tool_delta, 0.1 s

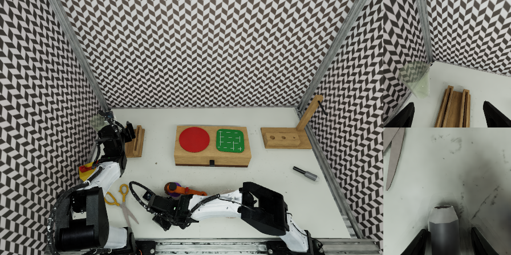R -135 865 255, -43 87 25, 51 0 86, 54. L -329 668 556, -28 28 92, 95 -1 30, 87. Camera 879, -1 77 63, 100 2 0

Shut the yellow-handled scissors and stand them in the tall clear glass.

R499498493500500499501 L434483449509465492499
